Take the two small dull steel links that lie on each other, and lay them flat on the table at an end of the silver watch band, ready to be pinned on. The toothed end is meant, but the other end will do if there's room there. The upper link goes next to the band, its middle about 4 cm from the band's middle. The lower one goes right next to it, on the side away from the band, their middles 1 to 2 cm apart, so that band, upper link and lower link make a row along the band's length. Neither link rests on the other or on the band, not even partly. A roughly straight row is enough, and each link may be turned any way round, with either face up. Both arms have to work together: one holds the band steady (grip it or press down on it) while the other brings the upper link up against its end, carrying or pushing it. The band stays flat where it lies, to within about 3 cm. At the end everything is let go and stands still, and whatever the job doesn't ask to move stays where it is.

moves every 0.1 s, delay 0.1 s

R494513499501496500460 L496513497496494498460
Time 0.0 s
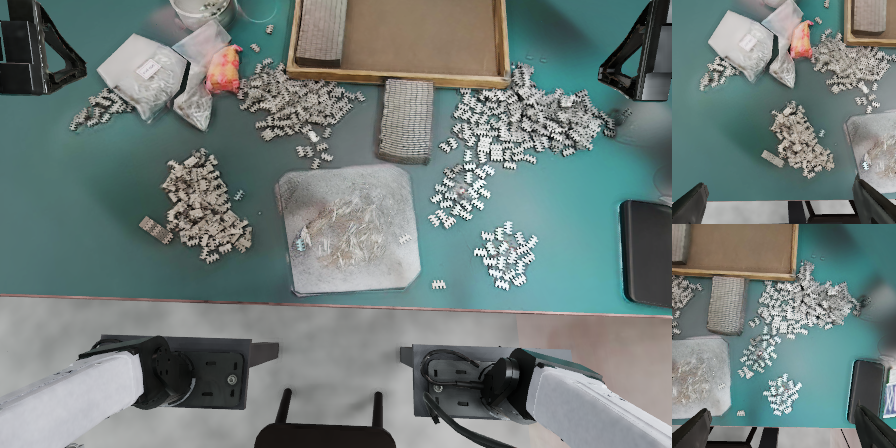C573 R561569304501587550600500498092 L424570309503589546600500495092

R489525497503492501460 L493525494492489496460
R481539494505487502460 L489540490488481493460
R474544492507483503473 L485547489486475492478
R469549491507480503484 L482551488485470492489
R467551492507478504500 L482552489485469492500
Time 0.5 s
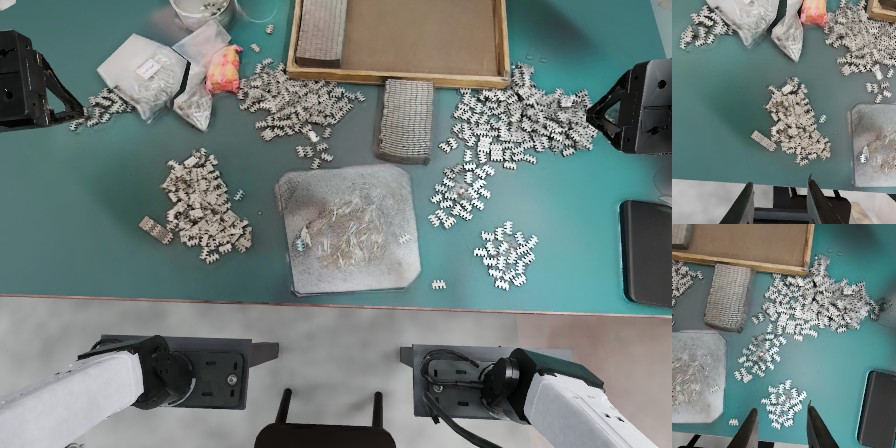C573 R558585302496585553600500508028 L422585305504595531599493511032

R468552492507478504500 L483554490484468492500
R468552492507477504500 L484555490483468492500
R468552492508477504500 L485555490483468492500
R469552493508477504500 L486555491483468492500
R470553492507477504500 L488556492483468492500
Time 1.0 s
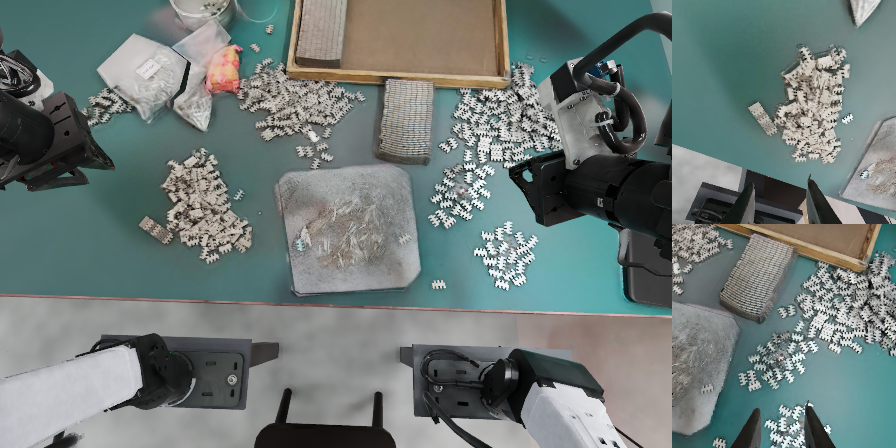C573 R548609300480579557595501532026 L417609300507599507587490548031

R471554492507476504500 L490556493483468492500
R474551492507477504500 L493554493483469492500
R476550492506478505500 L495550495484470492500
R481541494504483504500 L498541497490478494500
R485534494502488504500 L499534499495485497500
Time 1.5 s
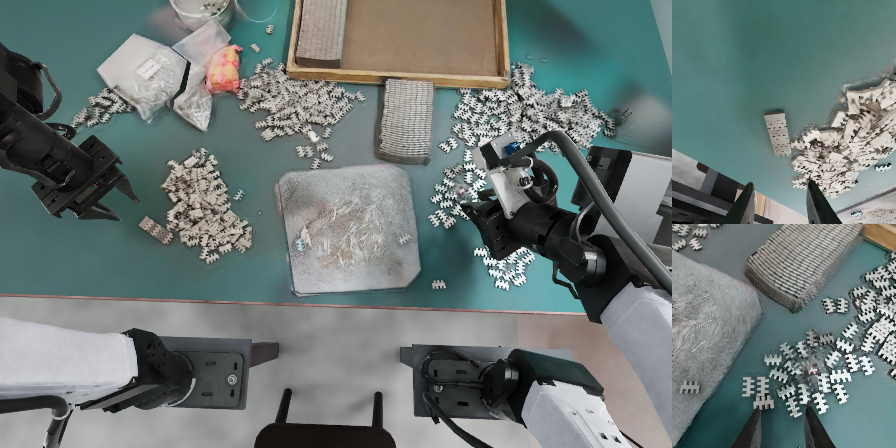C573 R541633298464574557584499554026 L414632296517598486564500577031

R490521496502493503500 L500522500498491498500
R492514496501496503500 L500515500499493499500
R494505498501497503500 L500508500500495499500
R495501499501498503500 L500504500500496499500
R495499500502498502500 L499502501500497499500
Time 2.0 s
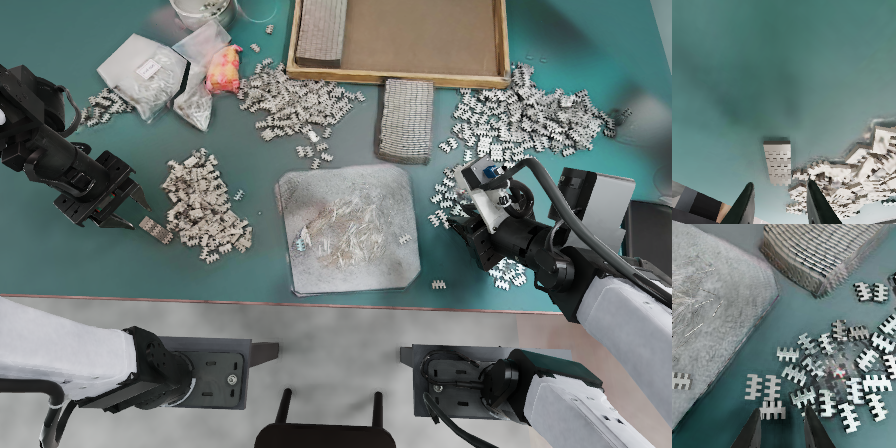C573 R539641297460573555580500559026 L414640296519597485558502581031

R496498500502498502500 L499502501500497499500
R496498500501498502500 L499502501500497499500
R496498500501498502500 L499502502500497499500
R496498500 L499501502
R498499500
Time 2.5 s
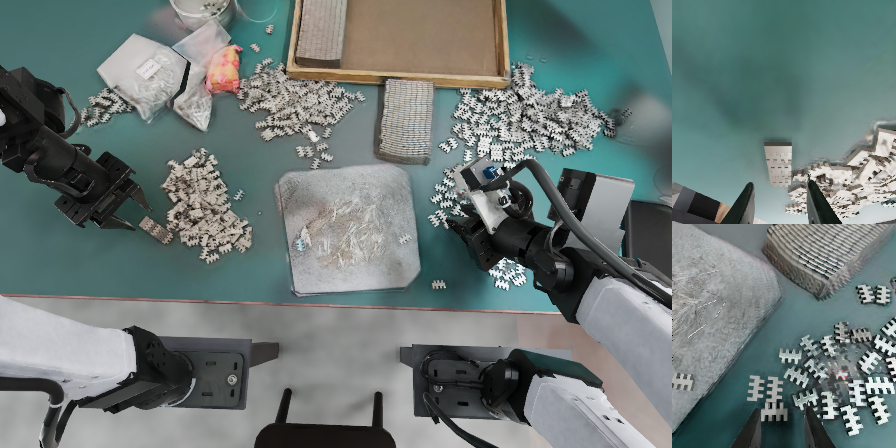C573 R538641297458572555580500560026 L414641296520597484557502582031

L499499502
L499499502
hold
hold
hold
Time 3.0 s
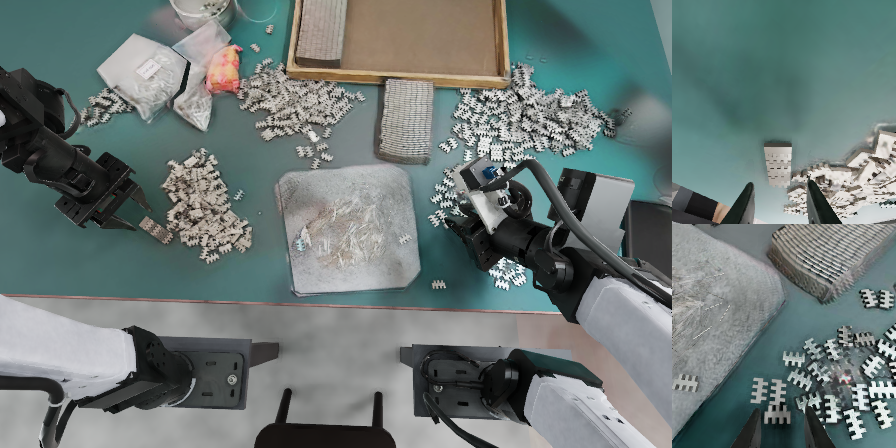C573 R537641297457572555579501561026 L414641296521597484556501583031

R499503499 L500503500
R497505499 L501506498
R497509498 L502510495
R497512497 L504515491
R497512497 L504515491
R498511497498500500500 L504514491
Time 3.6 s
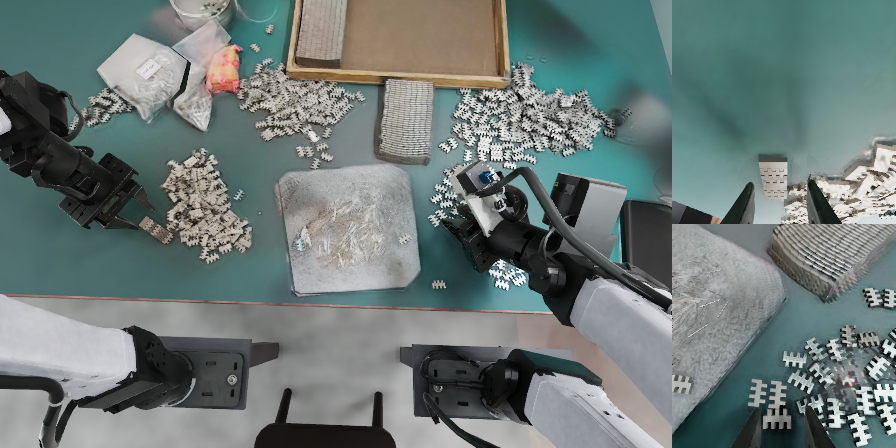C573 R537643297457571556579499562026 L413644297520597487556500583031

R499508499 L503511492
R499506499 L503508493
R499503499 L503505493
R499502499 L503504493
L502503494
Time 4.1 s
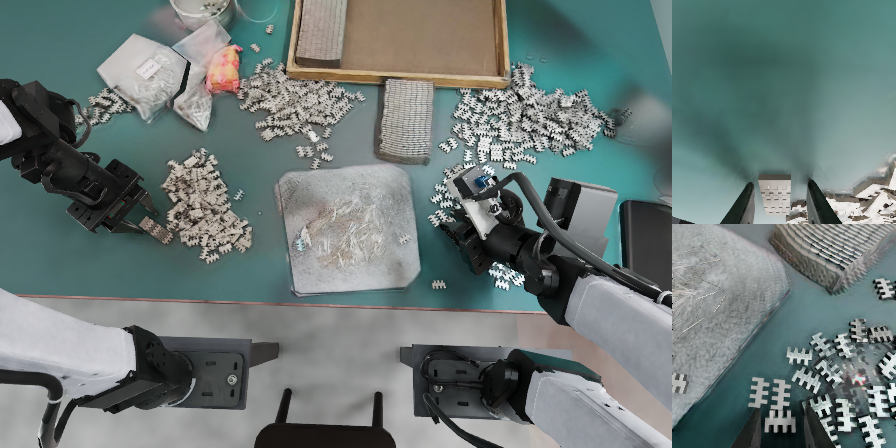C573 R537646297456571555578500562026 L414647296520597487556500583031

L502503494
L502503494
L502503494
L502503494
L502503494
L503503494
L503503494
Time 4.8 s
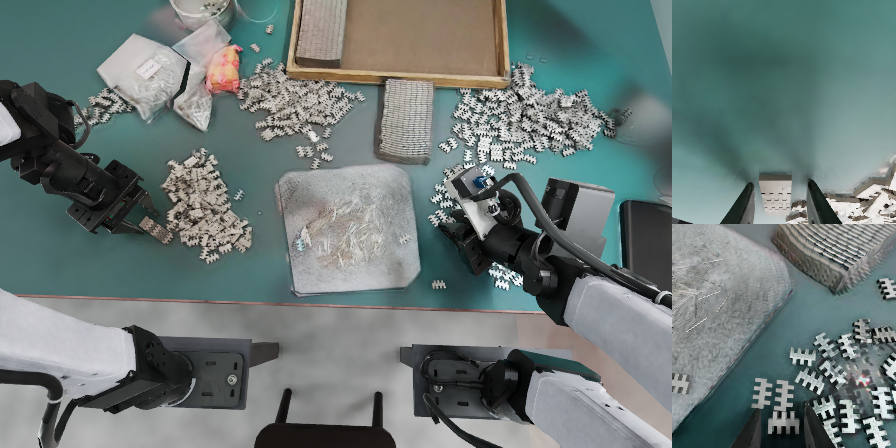C573 R536646297456571555578500562026 L414647296520597487555500583031

L503503494
L502503494
L503503495
R500499500 L501502495
R500497500 L500501495
R500497500 L500501495
R500497501 L501501496
R501497501 L501501496
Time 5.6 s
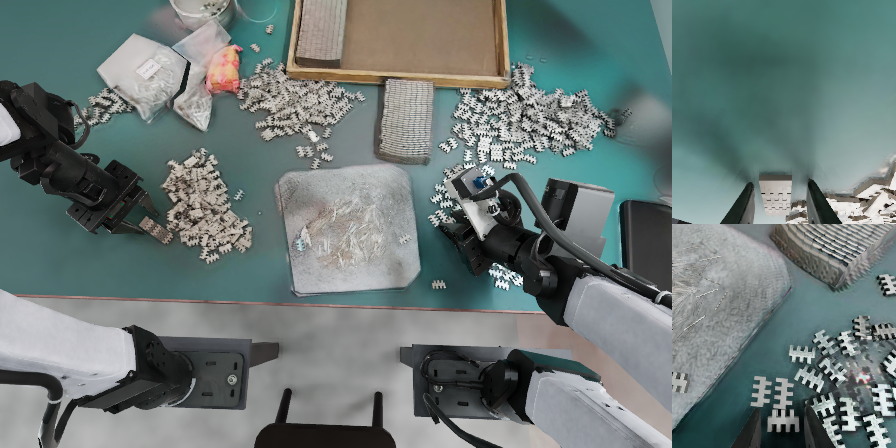C573 R536646296457572554579501562026 L414647296521597487555499584031

R501497501 L500501496
R501497501 L500501497
R501497501 L500501497
R501496502 L500501497
R501496502 L500501497
R501497503 L500501497
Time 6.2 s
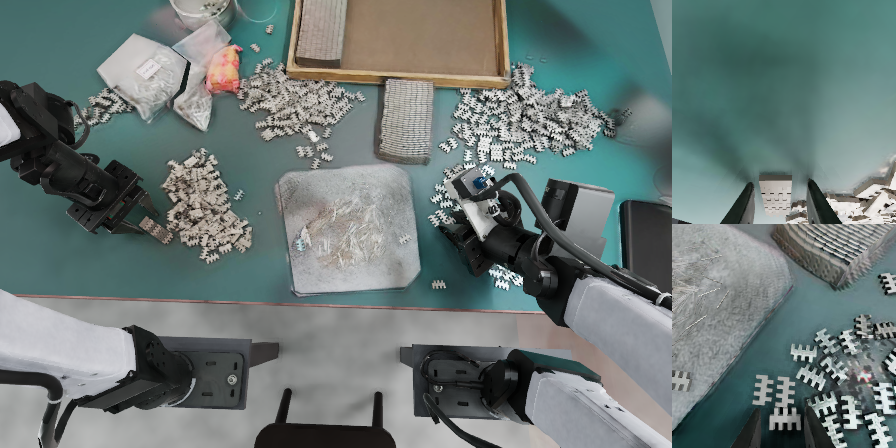C573 R536646296457572554579501562026 L414647296521597487555499583031

R501497503 L500501498
R500498503 L500501498
R500498503 L500501498
R500498503 L500501498
R500498503 L500501498
R500498502 L500501498
L500501498
L500501498
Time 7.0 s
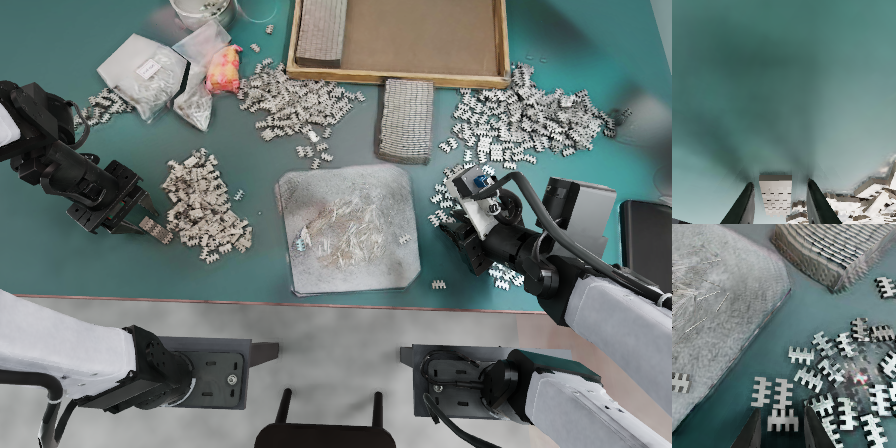C573 R536645296457572555579500562026 L414647296521597487555499583031

L500501498
L500500497
R500500500 L499500497
R500500500500500500494 L500500497499499500494
R500500500500500501494 L500500497499499500494
R500500500500500500488 L499500497499500501488
R499501500500500500489 L498500497499500501488
R499501500500500501491 L498500497499500502489
R500501500500500500494 L497500497499499502490
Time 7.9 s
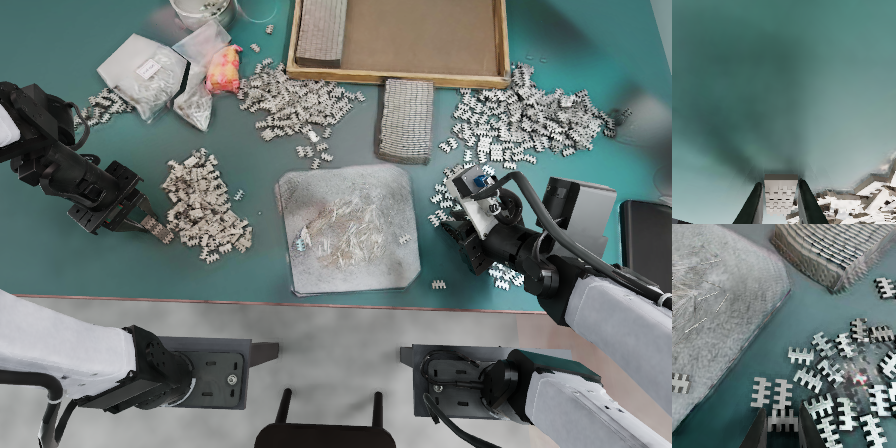C573 R536645297457572555579500562019 L414647296522597487556498583021

R500501499499500500494 L497500497499499502494
R500501499499500500504 L497500497499499502494
R489488498 L498498497499499502494
R479474496499499500500 L498497497499499502504
R458465496502498500500 L497496496
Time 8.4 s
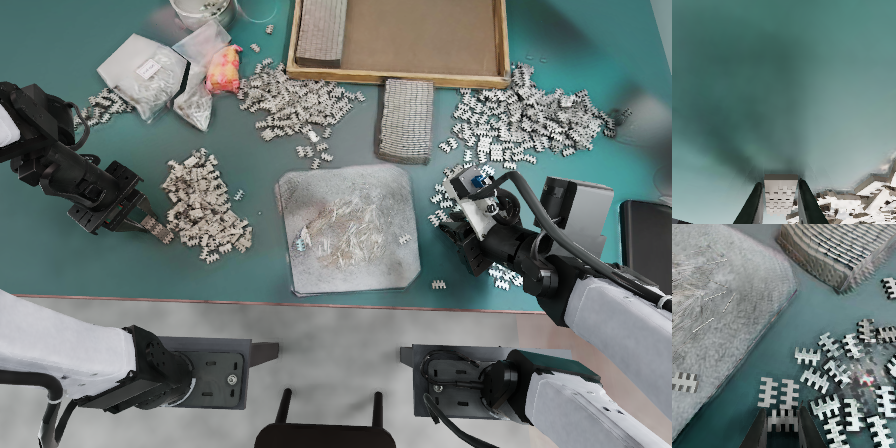C573 R534644295456573553577502563019 L414647296522597487556498583020

R444464498503498500500 L496496495
R435475493499500500500 L494496495
R436482493496503500500 L492496494
R437487495497505499500 L490496492
R436488499499506499500 L489496492501501503500
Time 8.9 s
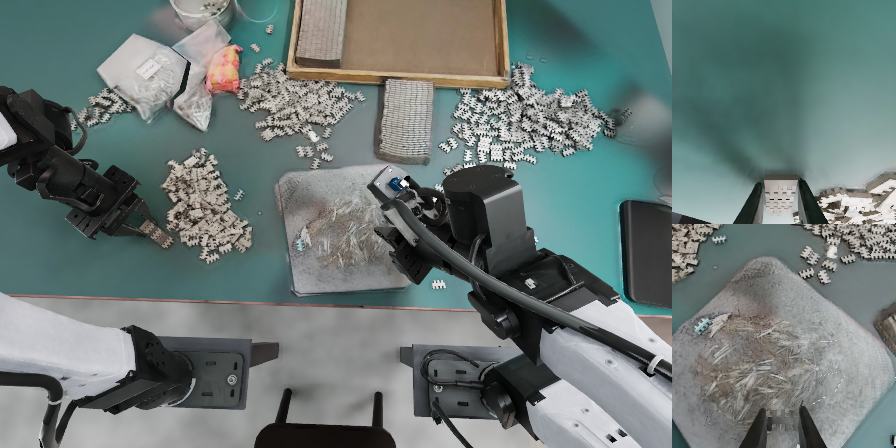C573 R505632290446571545564500577019 L414647293524596486554499584020

R435491500499506499500 L490496494501501503500
R433492501500506499500 L490496496501501504500
R431493501501505499500 L491497498501501504500
R430493500502503500500 L491498499501500505500
R429495501502502500500 L491498499501500505500
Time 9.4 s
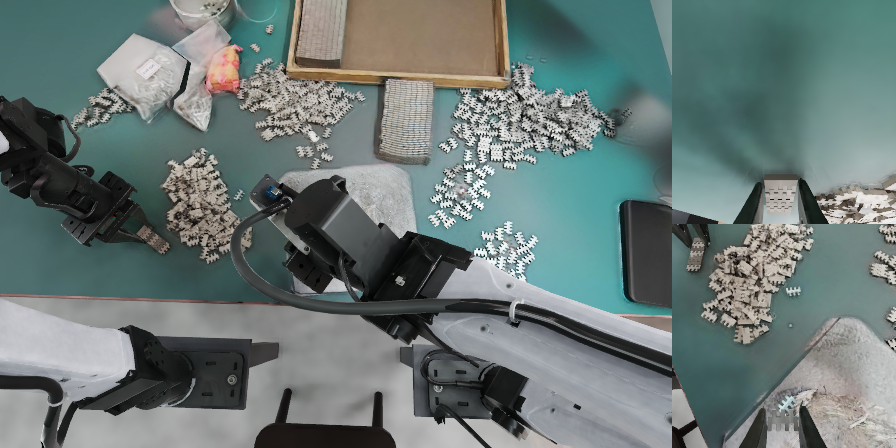C573 R473629286444573539558501581019 L413647291525596486555498583020

R427497500502500500500 L491499499500500505500
R426501500502500500500 L491500499500500504500
R426504498502500500500 L491500499500500504500
R432513499 L491501499500500504500
R438519500502504499500 L492501499500499505500
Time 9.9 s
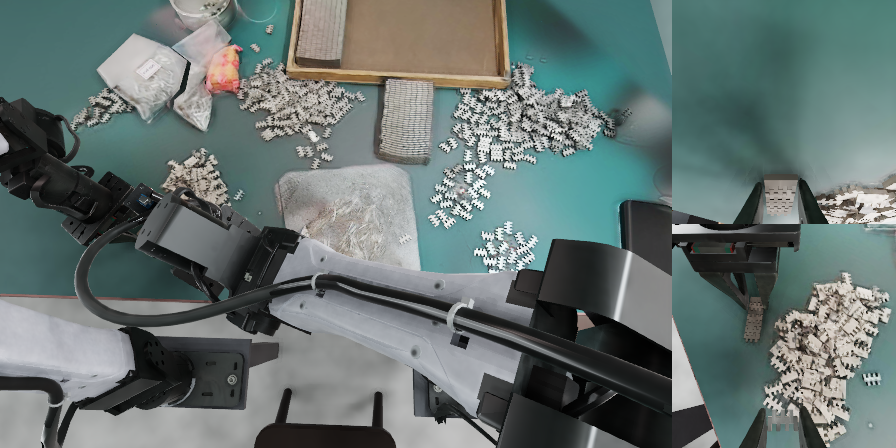C573 R439629284440572536552501585019 L413647291525596487555497583020

R458528502502505499500 L492501499499499505500
R474533504502505499500 L492501498499499504500
R490528505502505499500 L492501498499499504500
R496520505502504499500 L492501498499499504500
R498509503502504499500 L492501498499499504500
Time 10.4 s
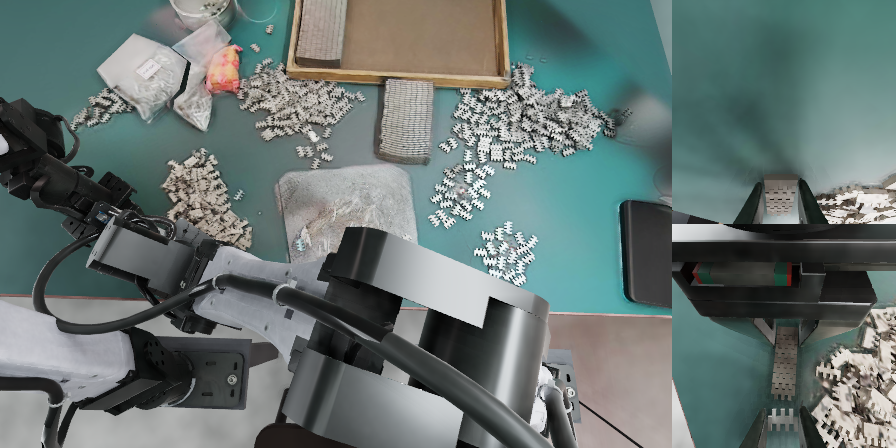C573 R424641284441573536552500585019 L413647291525596487556497583020

R499504503502503500500 L492501498499499504500
R499502502502503500500 L492501498499500504500
R500502502502503500500 L492501498499500505500
R500503502501503499500 L492501498499500504500
R501503502501503499500 L492501498499499504500
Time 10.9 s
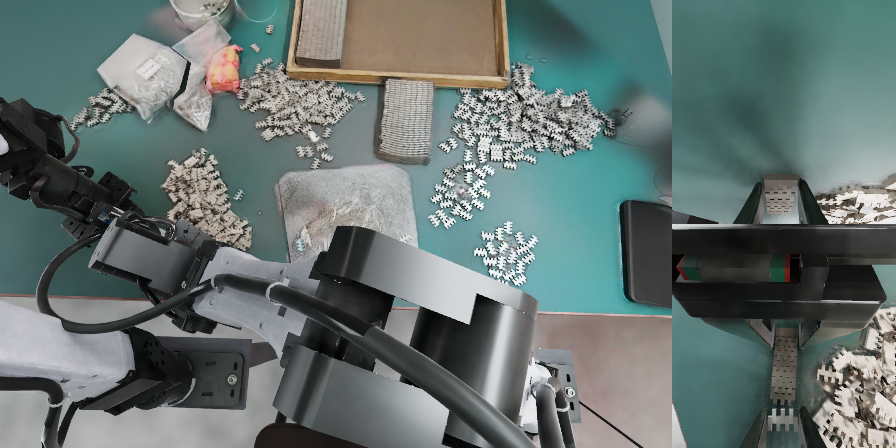C573 R424642285441572537553500585019 L413647291525596487555497583020

R500503501501503499500 L492501498499499504500
L492501498499499504500
L492501498499499505500
L492501498499500505500
L492501498499500504500
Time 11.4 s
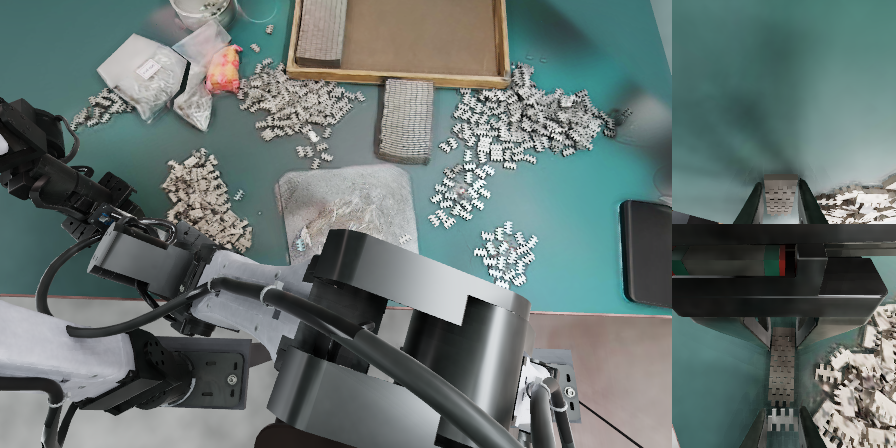C573 R424642285442572539555499583019 L413647291525596487555497583020

L492501498499499504500
L492501498499499505500
L492501498499499505500
R503502497500501500500 L495501498499500505500
R505502494500503500500 L498501499499499504500
R506505493 L498501499499499504500
R508508494 L497501499499499504500
R509510497 L497501499498499504500
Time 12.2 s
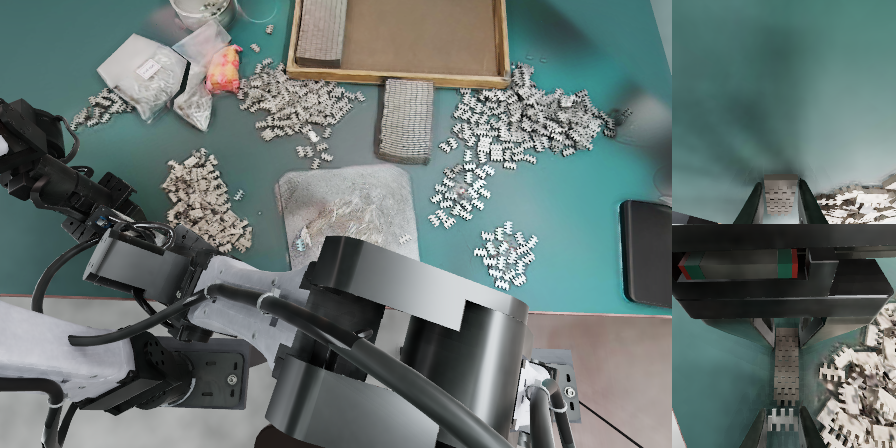C573 R423642284443571540557499582019 L413647291525596487555497583020

R508512499 L497501499498499504500
R506511499 L496501499499499504500
R506512499 L496501499499499504500
R505511500 L496501499498499504500
R503509501 L497501499498499504500
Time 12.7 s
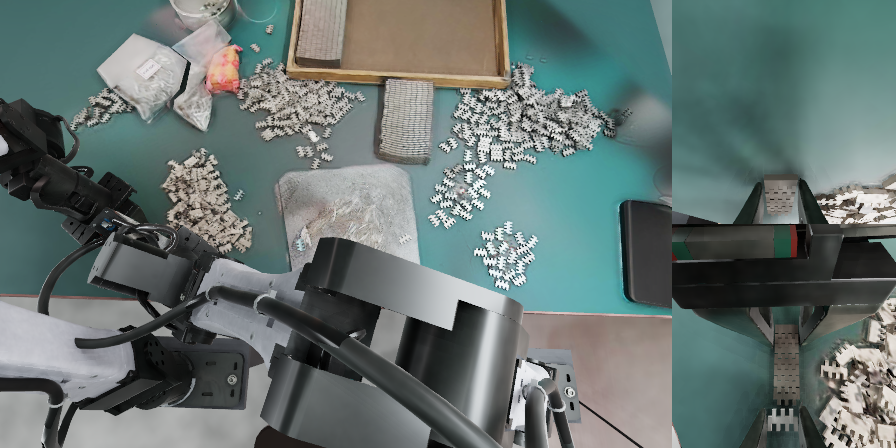C573 R423644284443571541558499582019 L413647291525596487555497583020

R501506502 L496501499499499504500
R498504504 L496501499499499504500
R497501504 L496501499499499504500
R498499504 L497501499499499504500
R500499503 L496501499498499504500
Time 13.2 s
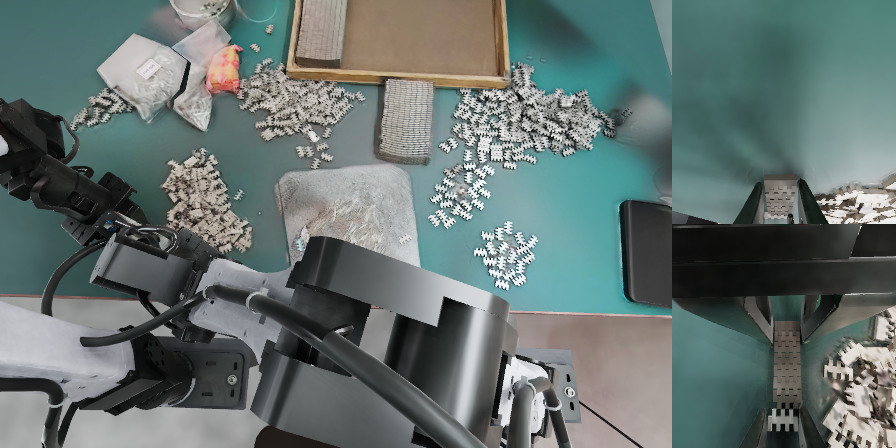C573 R423646284444572541558499582019 L413647291525596487555497583020

R500499503 L496501499498499504500
R500499503 L496501499499499504500
R500499503 L496501499499499504500
R500499503 L496501499498499504500
L497501499498500504500
L496501499499499504500
L496501499499499504500
L496501499499499504500
L496501499498499504500
L496501499498499504500
R499500501 L496501499499499504500
R497499502 L496501500499499504500
R497499502 L497501499498499504500
R498500501 L497501499499500504500
R498500501 L496501499499499504500
R498500501 L496501499498499504500
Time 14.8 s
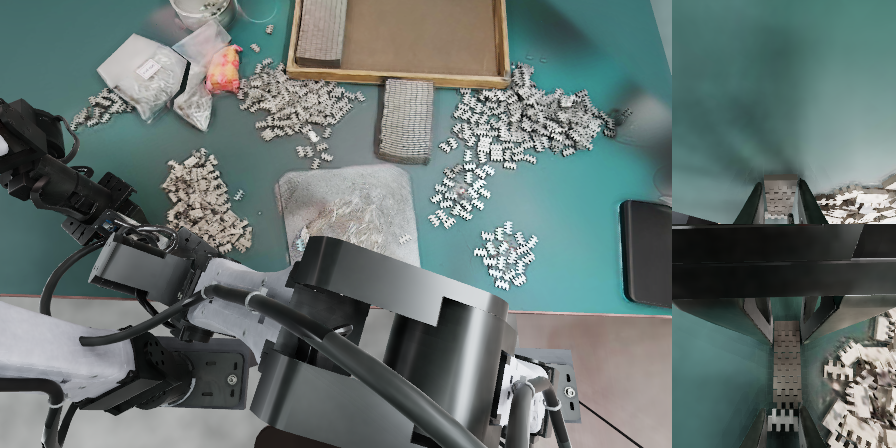C573 R423646284444573541558499582019 L413647291524596487555497583020

R498500501 L496501499498499504500
R498500501 L496501499499499504500
R498500501 L496501499499499504500
R498499501 L496501499499499504500
L497501499498499504500
L497501499498499504500
L497501499499499504500
L497501499499499504500
L497501498498499504500
R499499501500500500514 L497501498498499504527
R499499501500500500511 L497501499498499504527
R502501500500500499506 L498501502500499503515
R505503498 L501502506
R505503498 L502502506
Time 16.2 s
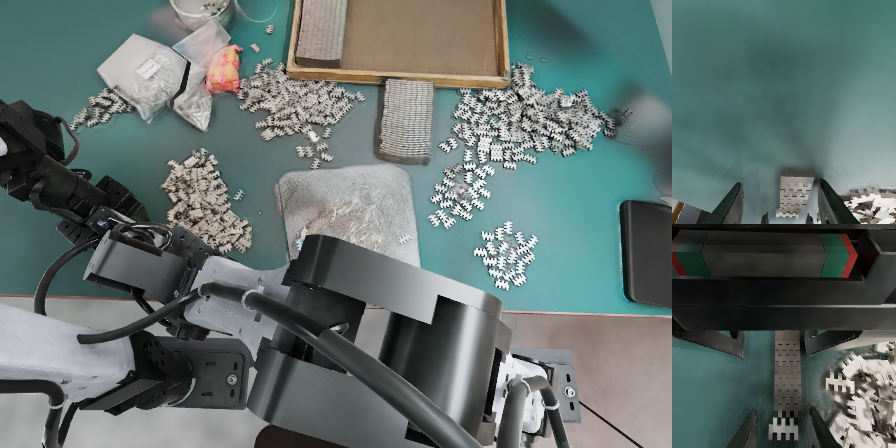C573 R421645285443571541558499582030 L412646289521596484556502583046

R505503498 L502502507
R505500498 L502502506
R504497497 L502502507
R504491497 L502501507
R502483498 L502500507
R500470499 L502497507
R498459499 L501493508
R510454499501500505500 L499487509
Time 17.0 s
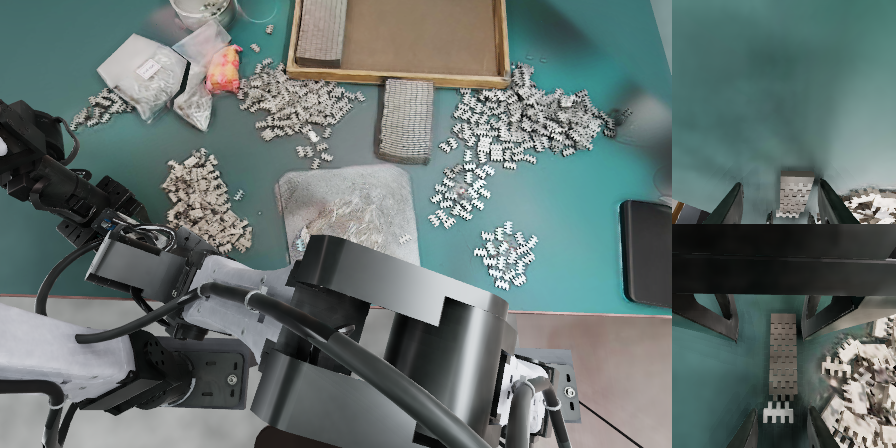C573 R424646284448576540557497582030 L412646289521596484556502583046

R522451499502500507500 L496481512503499500500
R549459500502502506500 L489472520505499501500
R566471503501504504500 L481465530508499503500
R576481505500506502500 L473462536509499503500
R576484506501506502500 L469463536508500503500
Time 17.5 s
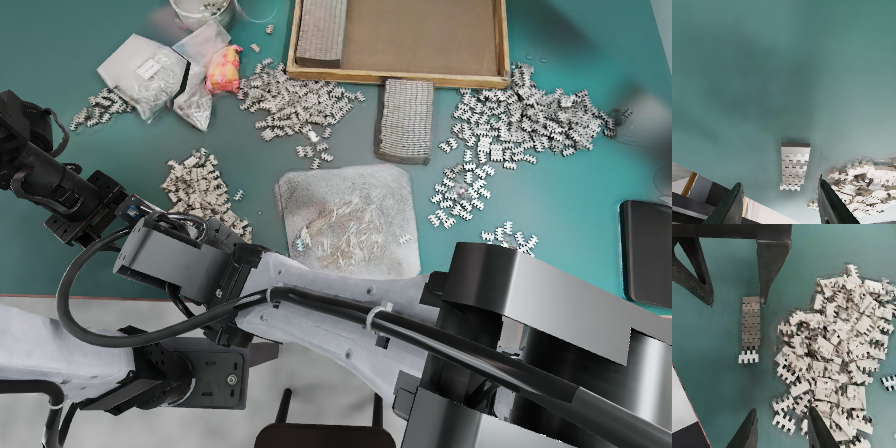C573 R441634284447573542560498580030 L411640289523595480555504583046

R575485506501506502500 L469470535508500503500
R575488507501506502500 L471476532508501503500
R575490507501506502500 L476481527507501503500
R576494506500505501500 L481485523506501503500
R576498504500505501500 L486487519506501504500
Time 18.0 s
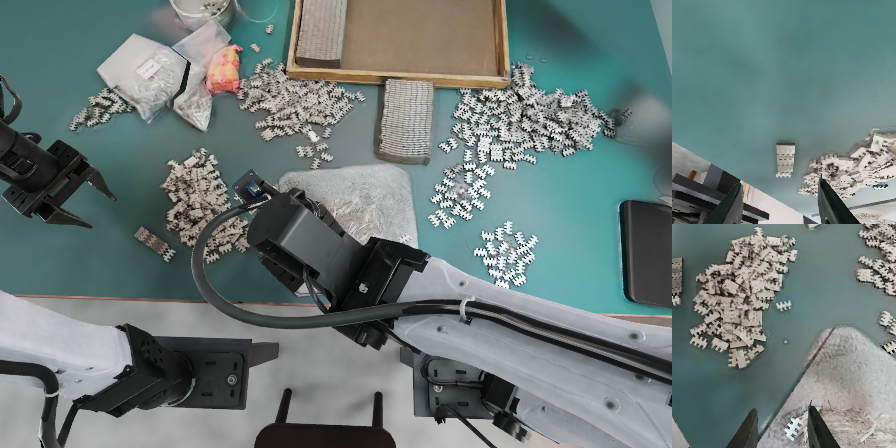C573 R475629289451572549570499571030 L402633297524595481555503584046

R574500503500504501500 L489488516506500504500
R573502503500503500500 L491488514506500504500
R571504503500501500500 L491488514506500504500
R569506502501499501500 L491488514506500504500
R566509500501497501500 L491488514506500503500
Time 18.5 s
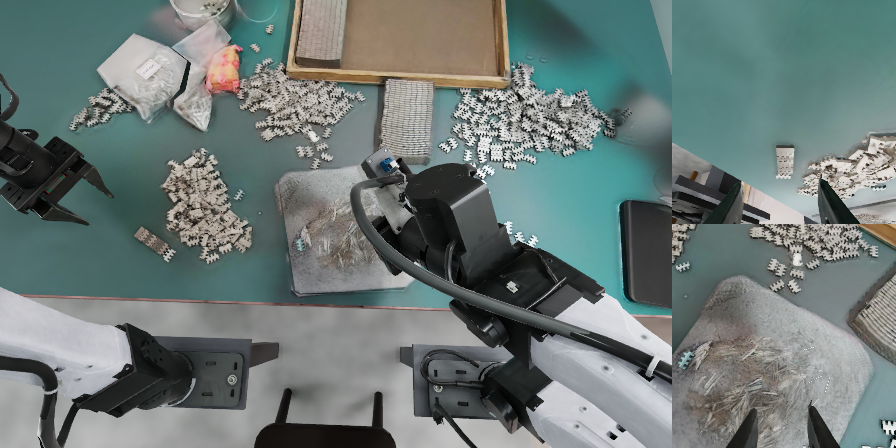C573 R510629295460572557581499558030 L401633298523595482555503583046

R558514498501492501500 L493490512505500503500
R550518498501489501500 L496493507504500502500
R530524496501486502500 L499496503
R514529493501485502500 L499497502
R500523493503487502500 L500497502
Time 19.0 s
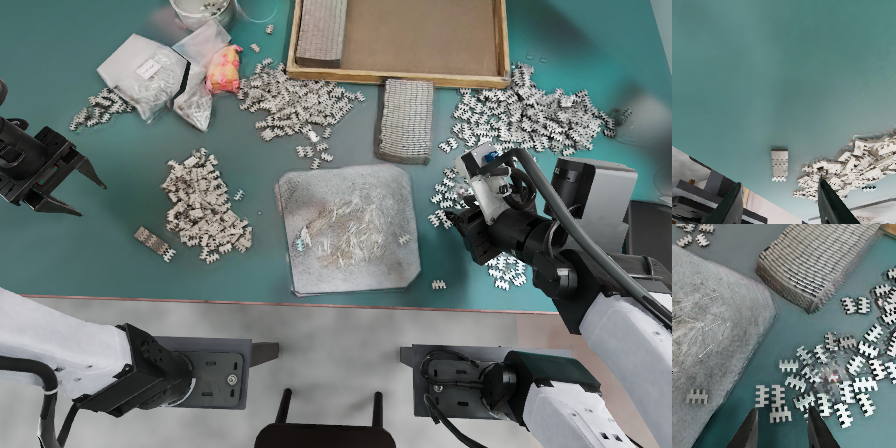C573 R537636298463574557584500554030 L399631300521597485555501583046

R494517493503491502500 L500497502
R492509493502494502500 L500497501
R493506493500496502500 L500497501
R495502494500497502500 L500498501
R495502495500498502500
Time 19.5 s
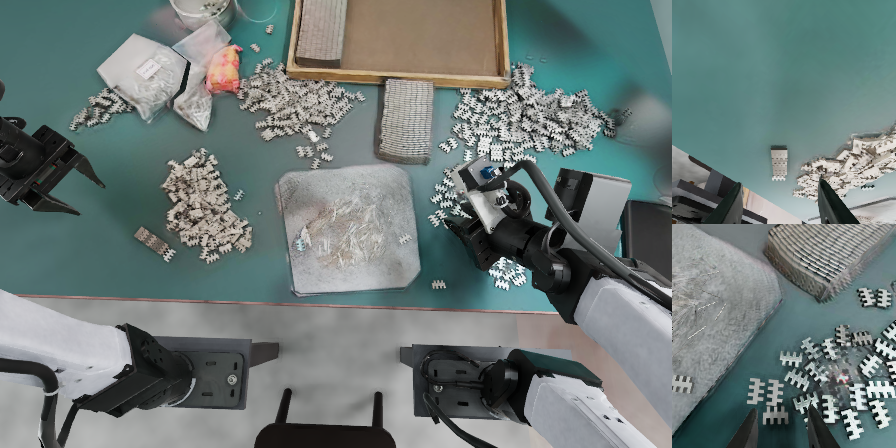C573 R538641297459572555579499561030 L399630300521597486555500583046

R495502495
R496502495
R496501496
R497500498
hold
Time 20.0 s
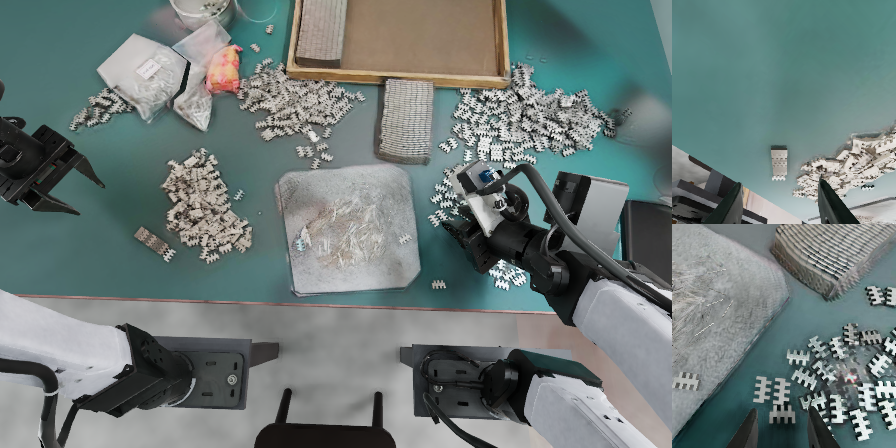C573 R537642296457572554579501562030 L399630300521597486555500583046

hold
hold
hold
hold
hold
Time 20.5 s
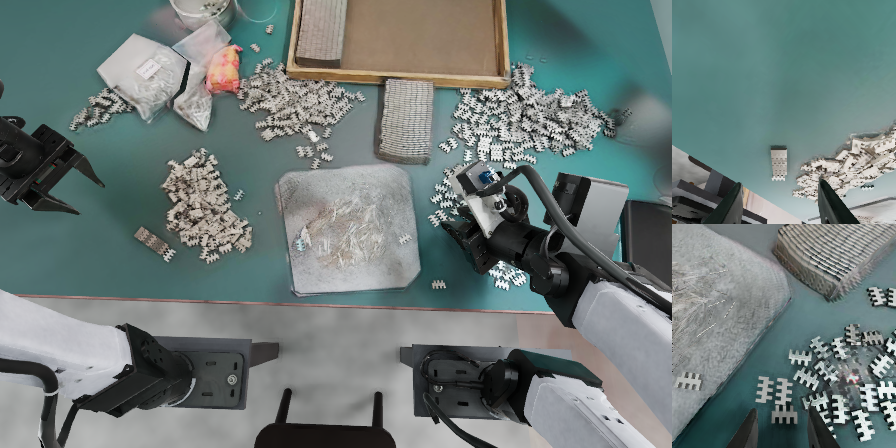C573 R537642296456572555579500562030 L399630301521597486555500583046

hold
R501504500500500500494
R501507500500501500494
R500510499
R500511497
R500511497497501501500
R500510498
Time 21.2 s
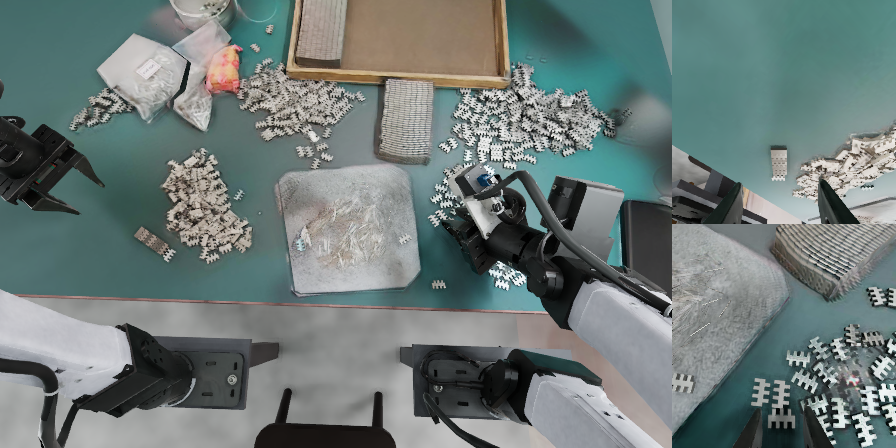C573 R537643297457570556578499562025 L399630301521597486555500583046

R500509498
R500508498
R500506498
R500505498
R500504498
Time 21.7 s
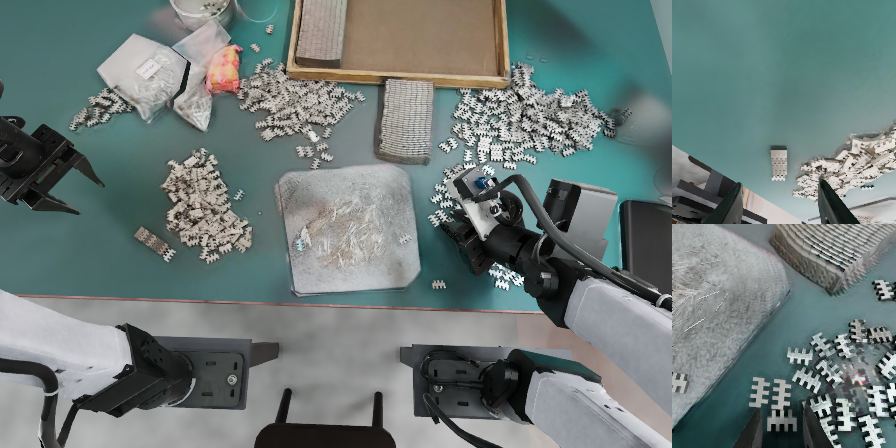C573 R537645297457571556578499562025 L399630301521597486555500583046

R500504498
R500504498
R500503498
R500502499
hold
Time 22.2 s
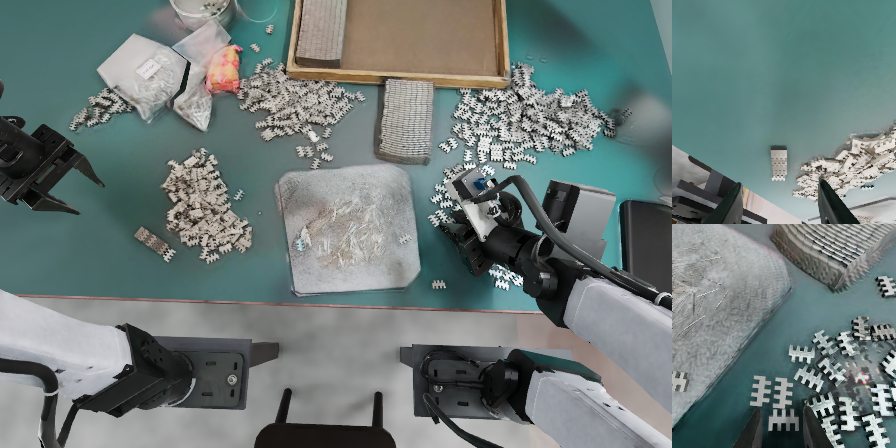C573 R537646296457571555579500562025 L399630301521597486555500583046

hold
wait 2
R501501500
hold
R501501500500500499494
R501501500500500499494
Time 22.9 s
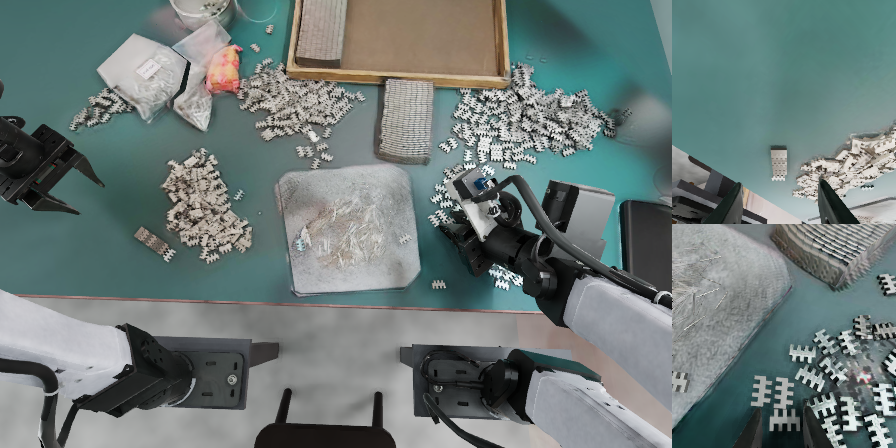C573 R536646296456571555579501562023 L399630301521597486555500583046

R501501500500500499488
R502501500500500499490
R502501500500500499491
R502501500500500499494
R502501500500500499494
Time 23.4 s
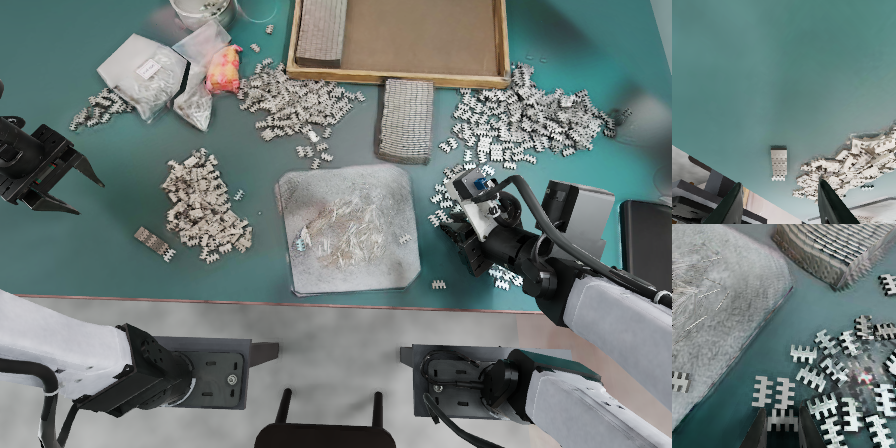C573 R536646296456571555579501562019 L399630301521597486555500583046

R491487498500500499504
R481474497
R459464497502498499500
R443459500504497500500
R434463499502498501500
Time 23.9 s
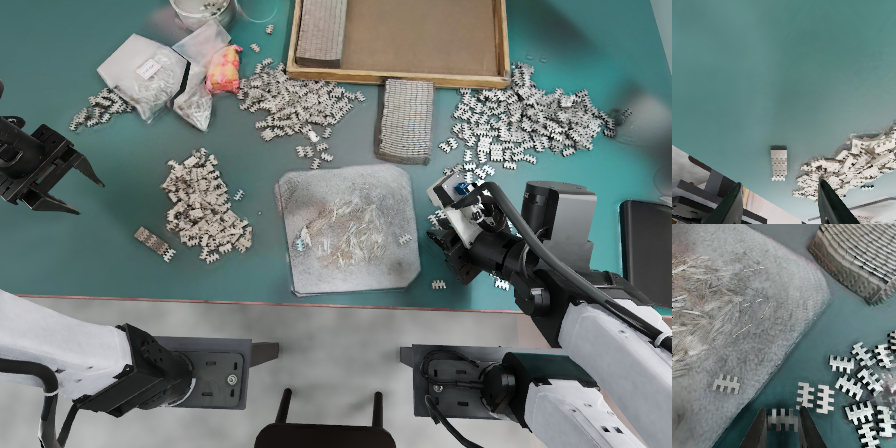C573 R527641292454573550574500567019 L399630301521597486555500583046

R432468499501502502500
R431474499500504502500
R430476500501505502500
R428477501501505502500
R426478501502505503500
